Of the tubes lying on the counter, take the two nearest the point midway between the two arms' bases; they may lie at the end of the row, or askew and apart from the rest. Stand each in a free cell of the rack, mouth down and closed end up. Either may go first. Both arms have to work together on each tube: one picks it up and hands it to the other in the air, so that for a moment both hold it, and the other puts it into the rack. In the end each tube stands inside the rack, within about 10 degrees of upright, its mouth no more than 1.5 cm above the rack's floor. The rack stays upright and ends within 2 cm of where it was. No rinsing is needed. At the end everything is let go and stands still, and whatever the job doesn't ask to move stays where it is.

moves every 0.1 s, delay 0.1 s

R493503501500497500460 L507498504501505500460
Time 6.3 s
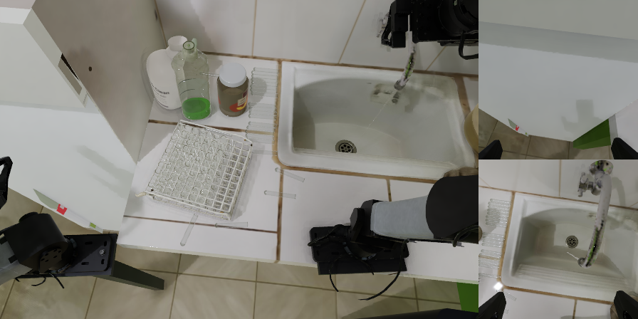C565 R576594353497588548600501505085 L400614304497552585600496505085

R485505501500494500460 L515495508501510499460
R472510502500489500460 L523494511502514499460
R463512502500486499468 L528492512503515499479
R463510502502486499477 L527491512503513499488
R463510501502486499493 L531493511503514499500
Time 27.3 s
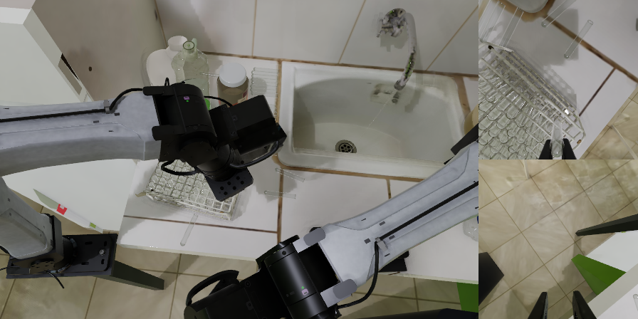C565 R496641243464589473424489564023 L501638306521597512547501412010

L502498501
L503498501501499497491
L504498501501499496491
L504500501501500497491
L504501501501500497491
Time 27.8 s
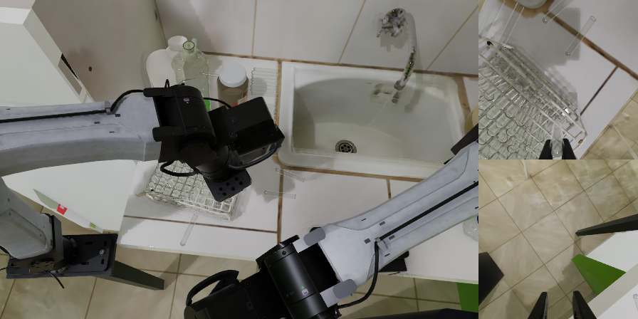C565 R496641243464589473424489564023 L500639306521597512547501412010

L504503501501500497491
L505504501
L500500500500500500491
hold
hold
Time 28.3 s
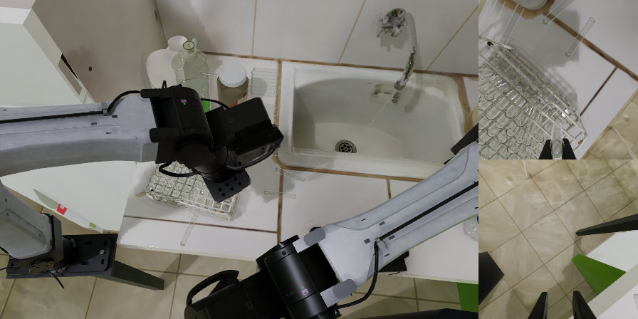C565 R496641243464589473424489564023 L501639306522597512547500412010

hold
L502500500500500499491
L504500501
L505500501
L507501502501500498491
L507502502
L508503503
L509504503
L509506503
L509507502
L509509502
L506510502
L503510501
L502507500
L502503500
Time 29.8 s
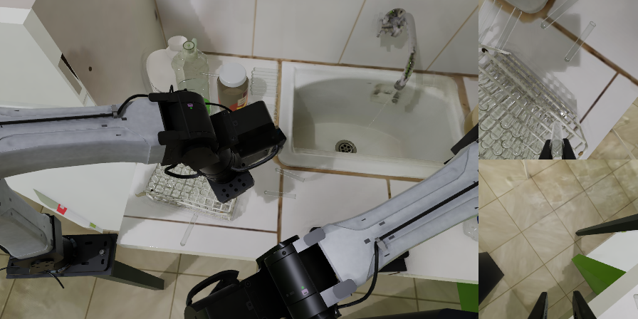C565 R496641243464589473424489564023 L502642306522597512547500412010

L502501500
L502501500
L502500500
L502500500
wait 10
L503499502502500496491
L505499503503500493491
L504500502504500491491
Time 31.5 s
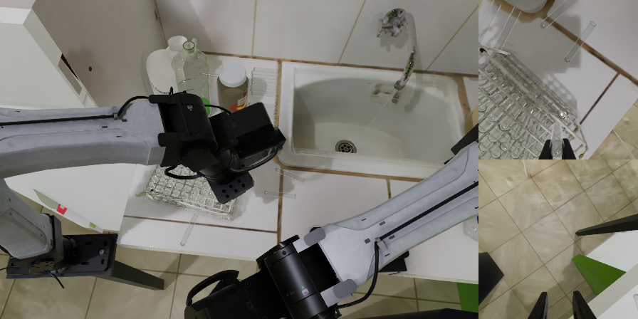C565 R496641243464589473424489564023 L502642306525596513547499412010

L504500502505500490491
L503500502506500490491
L503500503506499490491
L503500503506499491491
L502499504506499491491
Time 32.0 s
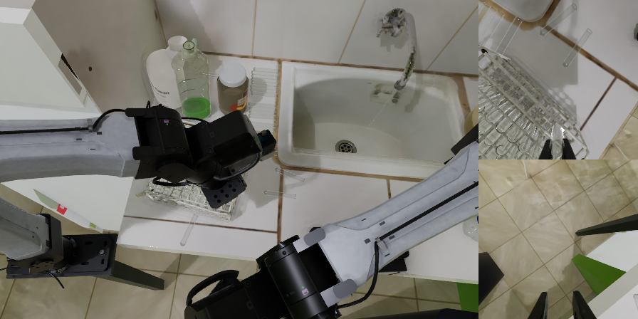C565 R496641243464589473424489564023 L501643306535592517547498412010

L502498504506499491491
L502497503506499490491
L501496503506499490491
L501494503506499490491
L501493502506499490491
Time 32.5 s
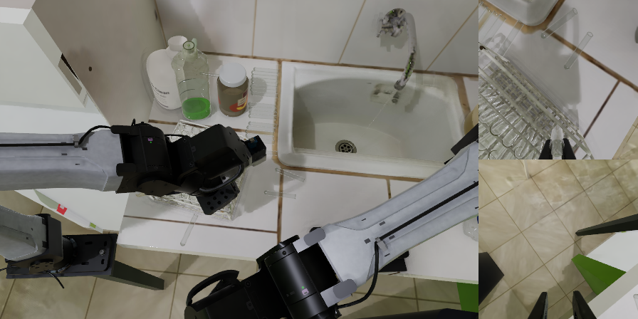C565 R496641243464589473424489564023 L500647306543588522547499412010

L501492501505499491491
L502493501504499493491
L502494502503499495491
L503495502503500496491
L503496501502500497491
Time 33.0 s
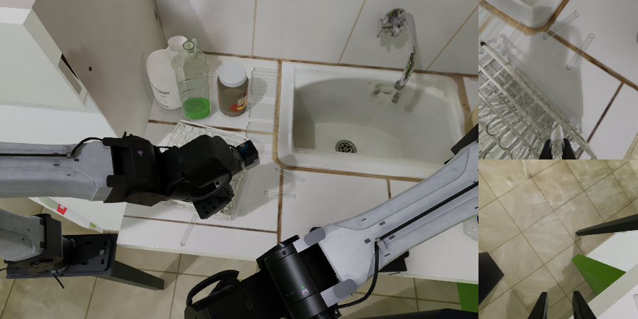C565 R496641243464589473424489564023 L499649305547585525548499412010

L503497501502500497491
L502497501502500497491
L502499501
L501500501501500499491
L501499501
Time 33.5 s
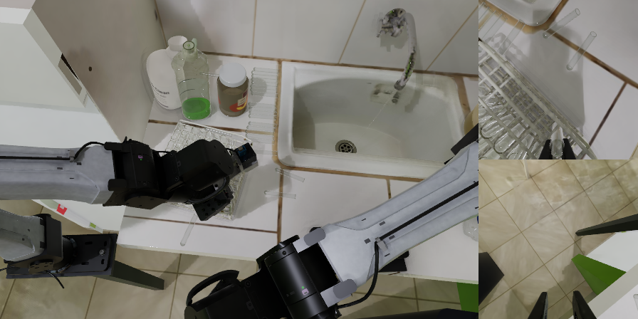C565 R496641243464589473424489564023 L499651305548584525548499412010

L501497501
L501497500
L501497500
L501497501
L501497501
L501497501
L501497500
L501497500
L501497501
L501497501
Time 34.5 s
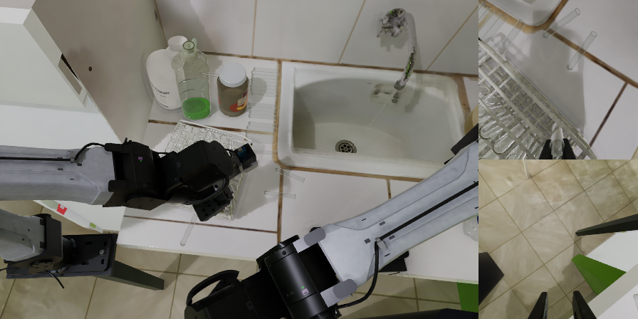C565 R496641243464589473424489564023 L499651305548584526548499412010

L501497500
L501497501
L501497501
L501498500
L501498500
L501498500
hold
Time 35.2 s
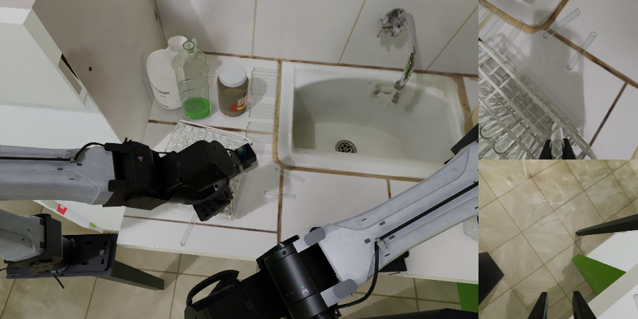C565 R496641243464589473424489564023 L499651305548584526548500412010

hold
hold
L501499500501500499514
L501499500501500499512
L501499500500500499510
hold
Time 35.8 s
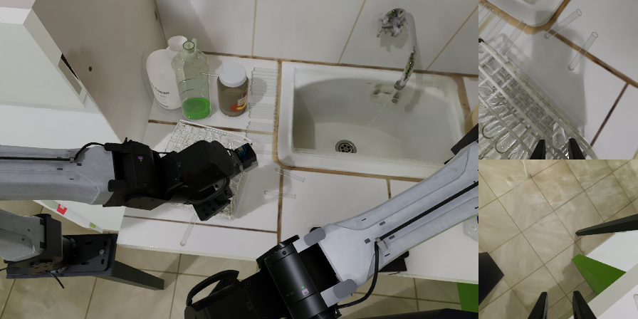C565 R496641243464589473424489564023 L499651306548584526548500412022

hold
hold
L500495499
L500490499
L494480499500501500513
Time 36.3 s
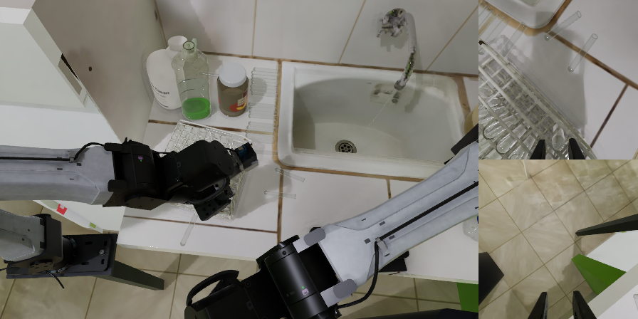C565 R496641243464589473424489564023 L499650306549583527548500412022

L487472499500501501513
R497500505502499499500 L471477499500501502507
R495501510503498498500 L459485499501502504500
R494502513504497497500 L455497499500502506500
R490503522506495494500 L449507499500503508500
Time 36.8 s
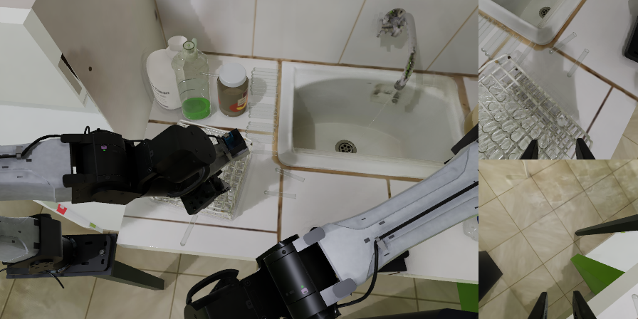C565 R495641245464590474423487563023 L493636306555578530547500412034

R487505529509493491500 L446512499499503509500
R487506533510491489500 L445511498500503509500
R489507534510489487500 L446508497500504508500
R492508535511487486500 L447508496500505508500
R493508535510487485500 L447511496499505508500
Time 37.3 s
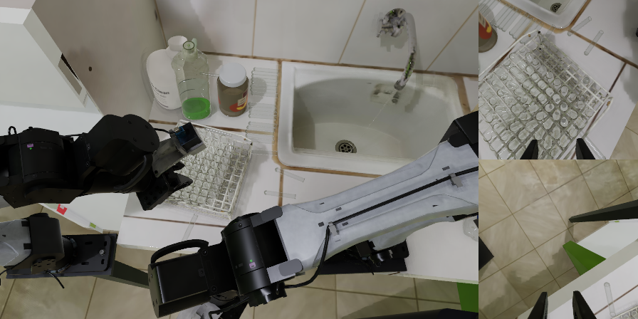C565 R487642257473595484419486556023 L475633308554578533547504412034

R494509535511486484500 L447512494498505509500
R495509538512487484500 L447512493498506509500
R496509538512487484500 L449512491497506509500
R498509537511488484500 L453513489497507509500
R500509533510489485500 L460514487496508508500
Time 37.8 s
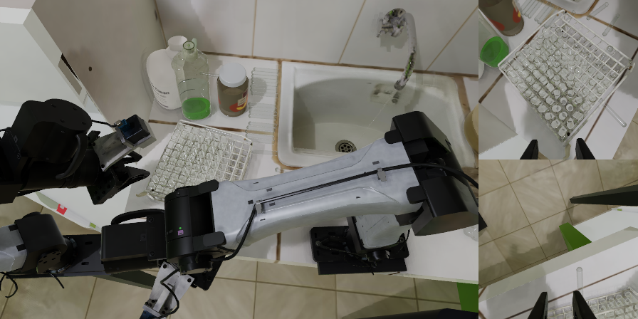C565 R479644270487599495411490544023 L456629310553576538548510413034

R502508529509491486500 L467515486495508507500
R505507524507492487500 L474514486494509507500
R505506520506494489500 L480512485494509505500
R506506517505495490500 L487510486495509503500
R507506514504497491500 L491506487496508502500
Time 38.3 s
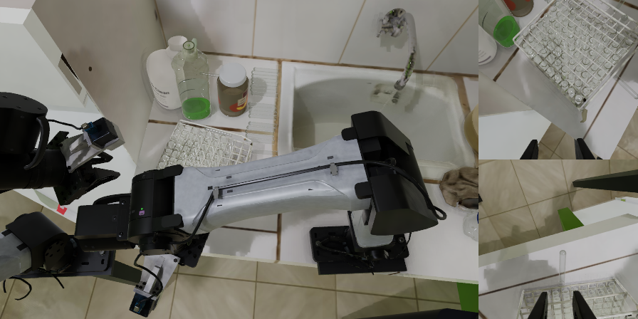C565 R476645278494600503407493535023 L445631309549579537546512412034

R506506513503497491500 L493504488496507501500
R505506513503498491500 L493503489496506501500
R504506513503498491500 L492501490496505500500
R505506513503498491500 L493500490497505499500
R507506511502498491500 L495501490497505499500
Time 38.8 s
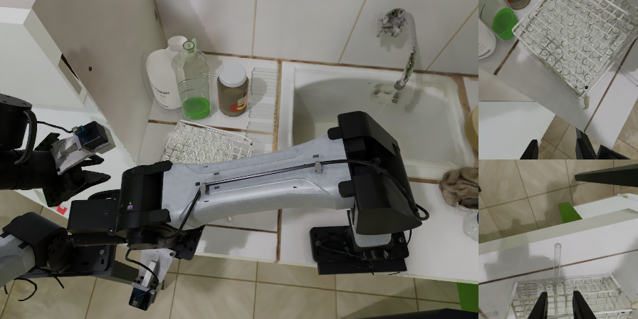C565 R475645281497600507405495531023 L441631308548580536544513411034

R508506509501499492500 L499501490496505499500
R508506507501500493500 L502501490496505499500
R508505505501500493500 L503501491496504498500
R508505505500500493500 L502502492496503499500
R508505504500500493500 L502502492496502499500
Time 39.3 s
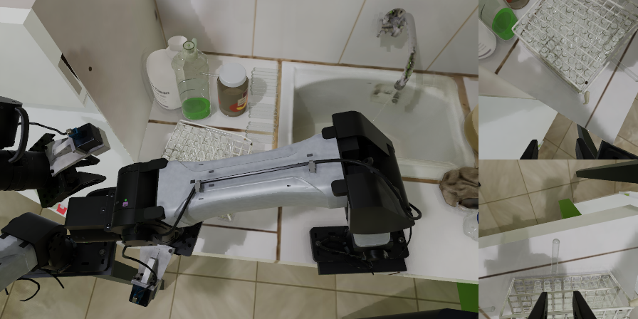C565 R475645282498600507405496531023 L441631307550580534541513410034

R508506504500500494500 L502502494496502499500
R507505503500501495500 L501502496497501499500
R506503502500500496500 L501501498
R504502501
hold
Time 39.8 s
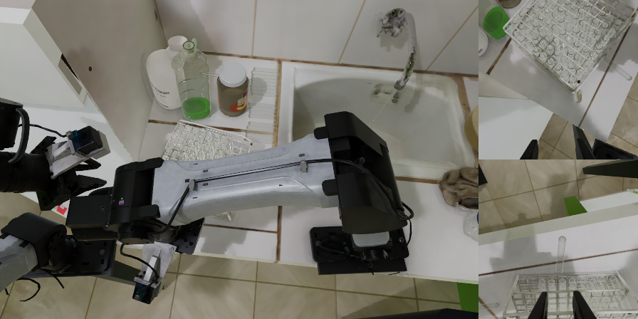C565 R477647283504600508405501531023 L441631306551580531540510409034

hold
hold
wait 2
R499506502502501500505
R499513504504502499505
R500525508505503499500
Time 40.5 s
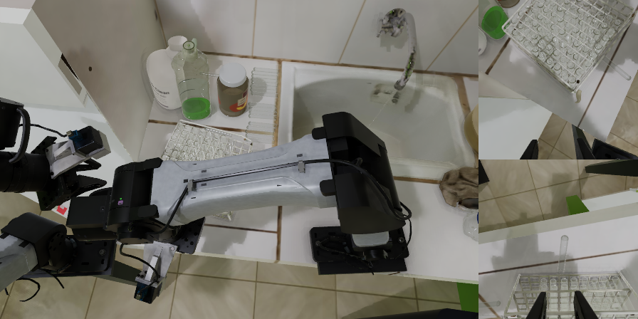C565 R477647283504600509405501530028 L441631306551580531540509409034

R501536511506504498500
R504540513505504499500
R502537513503503500500
R500529512502503502500
R498523509501502503500
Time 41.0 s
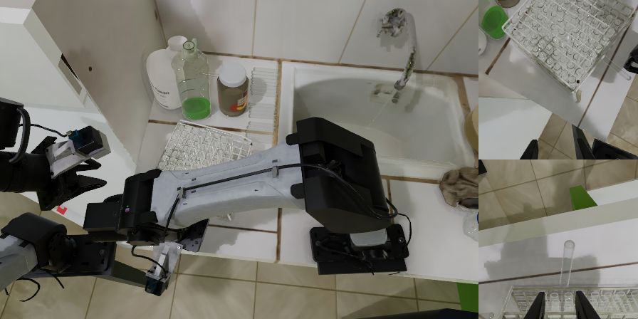C565 R479659288508599513406503534028 L441631306551580531540509409034

R498520507
R500518505
R500517504
R501514503
R502514503
